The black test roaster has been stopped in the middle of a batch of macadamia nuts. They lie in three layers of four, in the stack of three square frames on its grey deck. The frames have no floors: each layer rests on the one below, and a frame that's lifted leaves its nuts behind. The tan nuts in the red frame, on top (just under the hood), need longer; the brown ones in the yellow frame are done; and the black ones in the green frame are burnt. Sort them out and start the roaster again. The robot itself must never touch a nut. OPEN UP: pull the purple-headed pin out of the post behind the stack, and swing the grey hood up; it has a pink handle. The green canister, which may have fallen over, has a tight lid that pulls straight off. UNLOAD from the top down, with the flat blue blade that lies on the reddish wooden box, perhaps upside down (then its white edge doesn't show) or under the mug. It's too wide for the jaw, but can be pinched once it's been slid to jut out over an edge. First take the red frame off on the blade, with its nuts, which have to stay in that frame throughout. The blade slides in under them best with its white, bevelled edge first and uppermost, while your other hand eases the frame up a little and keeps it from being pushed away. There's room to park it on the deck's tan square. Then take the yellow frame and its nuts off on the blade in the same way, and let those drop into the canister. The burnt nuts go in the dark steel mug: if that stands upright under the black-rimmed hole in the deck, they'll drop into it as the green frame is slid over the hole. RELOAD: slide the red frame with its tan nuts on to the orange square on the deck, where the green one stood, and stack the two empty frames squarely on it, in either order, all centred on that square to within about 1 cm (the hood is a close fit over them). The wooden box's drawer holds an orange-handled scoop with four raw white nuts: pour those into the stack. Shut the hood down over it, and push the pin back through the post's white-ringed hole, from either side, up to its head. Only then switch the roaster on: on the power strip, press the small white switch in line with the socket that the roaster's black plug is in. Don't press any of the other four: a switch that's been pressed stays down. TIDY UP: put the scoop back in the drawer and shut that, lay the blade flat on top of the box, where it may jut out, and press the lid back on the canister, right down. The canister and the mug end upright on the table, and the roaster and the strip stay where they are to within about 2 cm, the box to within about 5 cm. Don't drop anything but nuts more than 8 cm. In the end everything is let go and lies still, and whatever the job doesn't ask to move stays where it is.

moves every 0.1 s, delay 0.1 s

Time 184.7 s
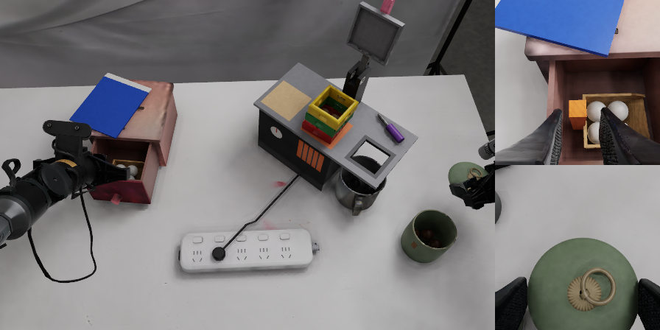C559 R602683349475583549588499547080 L427686360506574567600500490027

R480488479
R477496473 L500500502
R481498478
R482497480
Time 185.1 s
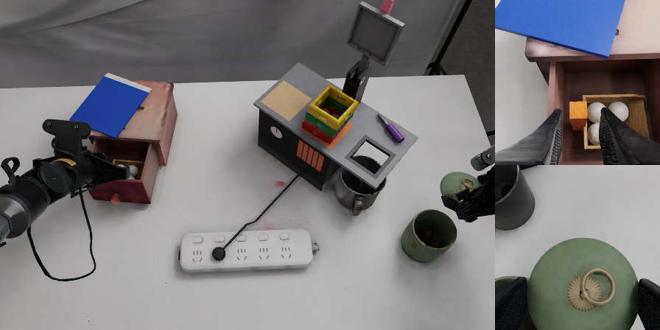C559 R594681340473584546587502548080 L427686361507574566600500490027

R483496482
R483496483
R485498485
R488499489
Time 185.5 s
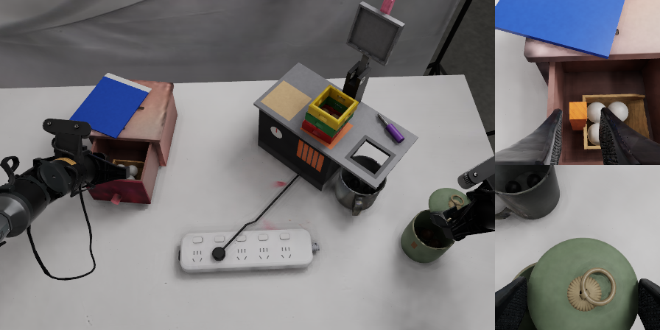C559 R588682333473584547588501548080 L427686361507575566599500490027

R491499491
R494498494
R496498496
R496499497
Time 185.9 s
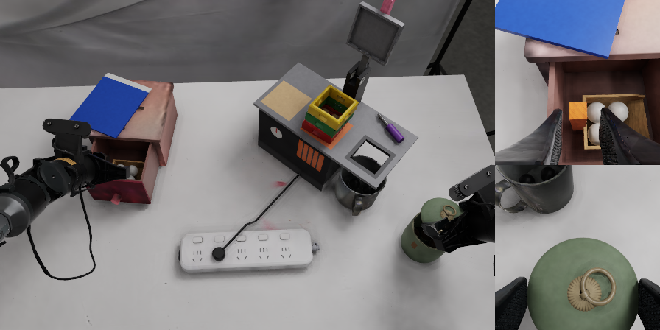C559 R585683330473584547588501548080 L427686361507575566599500490027

R496500498
R496500498
R497500497
R498498499
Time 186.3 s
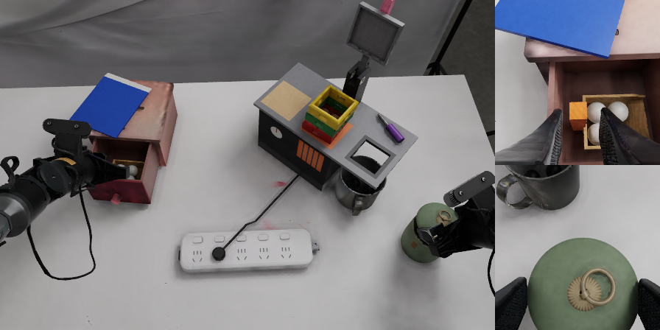C559 R583685328473584547588501548080 L427686361507575566599500490027

R500497500
R501495502
R501495502
R502495502
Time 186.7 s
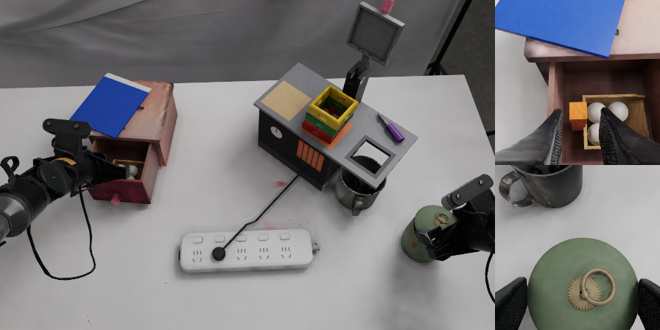C559 R583685328473584547588501548080 L427686361507575566599500490027

R502495502
R501496502
R501498501
hold
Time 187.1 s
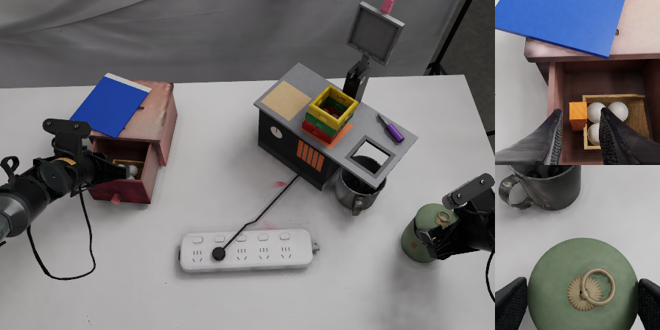C559 R583684328474583549588499548080 L427686361507575566599500490027

hold
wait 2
R501506499 L501503504
R502512499499500500490 L501508508
R501513499 L501511510
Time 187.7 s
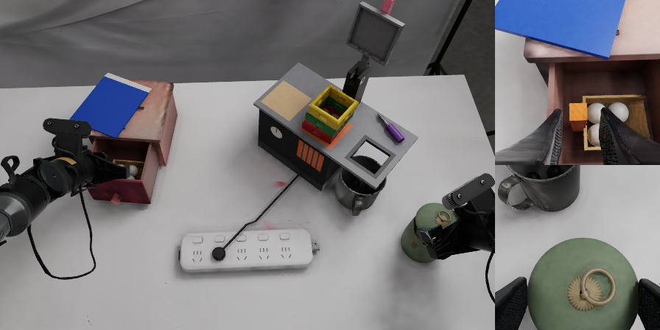C559 R583685328474583549588498548080 L428687362507575566599499490027

R501514499 L501511511
R501513499 L501510512
R500513499 L500510513
R500513499 L500506509
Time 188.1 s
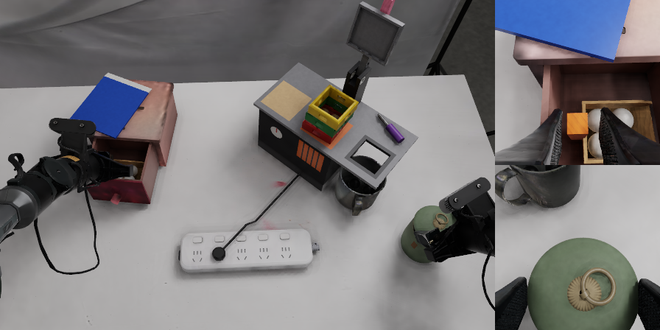C559 R583688328474583549587498548080 L428691365508575566599499490027

R500513499 L499505504
R499511498 L497503502501499501493
R499509498 L496501502501499501493
R499509497497500502490 L496501501501500501476
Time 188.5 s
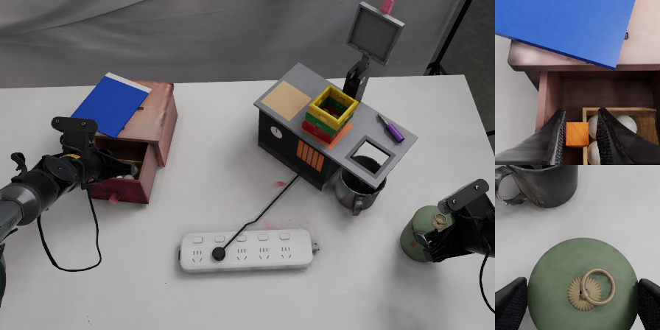C559 R583689329475582551588497548080 L428692366507575566599499490021

R500509496497501502490 L497501500501500501479
R499509496497500502490 L498501500501500501487
R499509496497500501490 L498501500500499500487
R499508496497500501490 L497501499500499501487
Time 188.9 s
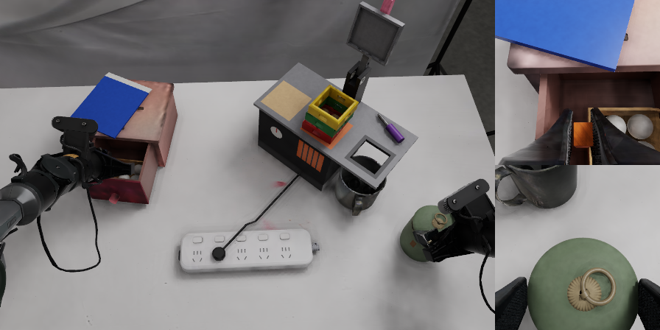C559 R584689329474583550588498548080 L428692367508574567599499489014

R500506497 L497501499
R500503497 L498496499
R500503497 L499491499
R500503498 L500484498
